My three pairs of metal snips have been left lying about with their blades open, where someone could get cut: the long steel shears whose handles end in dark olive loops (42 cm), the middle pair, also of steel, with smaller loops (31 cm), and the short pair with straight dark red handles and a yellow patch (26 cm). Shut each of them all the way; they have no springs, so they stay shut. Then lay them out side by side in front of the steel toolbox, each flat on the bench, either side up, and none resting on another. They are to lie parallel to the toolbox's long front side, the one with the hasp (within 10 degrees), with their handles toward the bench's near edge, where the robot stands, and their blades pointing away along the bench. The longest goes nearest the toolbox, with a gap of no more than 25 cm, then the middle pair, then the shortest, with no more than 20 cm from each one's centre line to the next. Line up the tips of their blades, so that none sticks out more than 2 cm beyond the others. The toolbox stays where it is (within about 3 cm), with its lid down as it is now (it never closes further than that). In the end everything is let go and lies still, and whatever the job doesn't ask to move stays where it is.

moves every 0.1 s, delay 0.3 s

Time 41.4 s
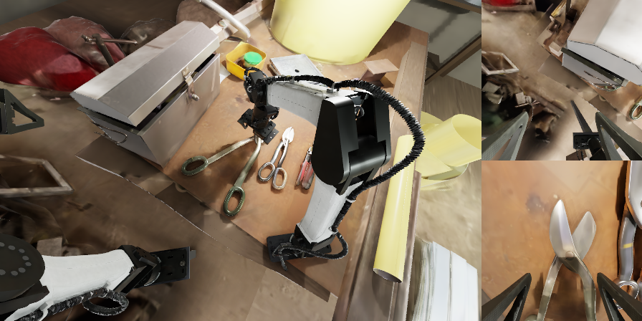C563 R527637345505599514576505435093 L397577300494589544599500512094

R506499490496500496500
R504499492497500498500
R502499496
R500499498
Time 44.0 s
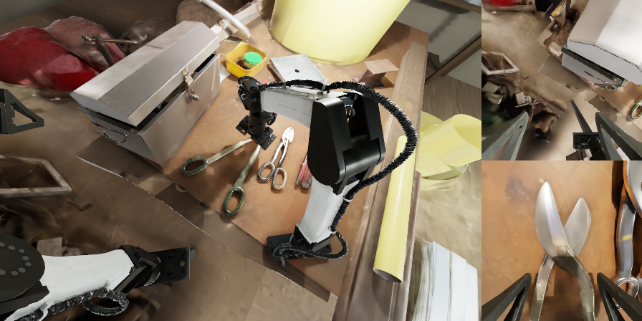C563 R527642341511599510575498433093 L397577300494589544599500512094

R502520500
R502518500
R502516500
R502515499
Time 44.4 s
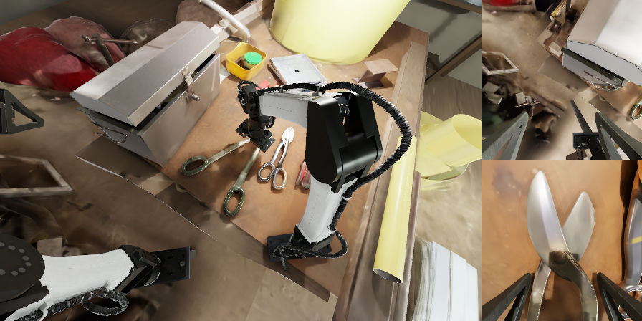C563 R527645341511599510575498433093 L397577300494589544599500512094

R502515498499501499460
R503515498499501499460
R503513498499501499460
R504512494497499498460
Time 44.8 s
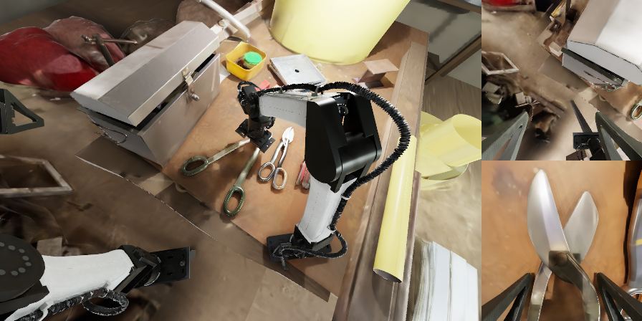C563 R527646341511599511574499433084 L397577300494589544599500512094

R502508496497499499460
R503508494496498499460
R503507494496498499460
R502507493496498499460
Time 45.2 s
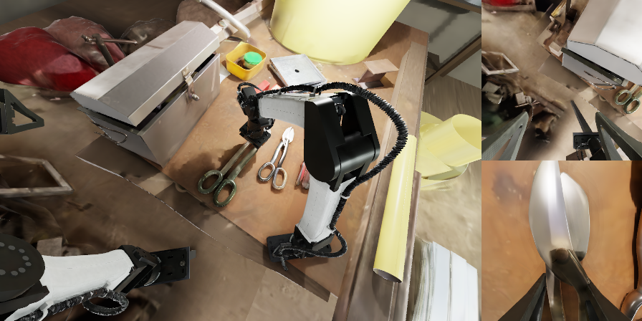C563 R526647342510599513572502431048 L397577300494589544599500512094

R502502493496497499516
R502496493496497499516
R502492493496497499522
R500500500500500500509
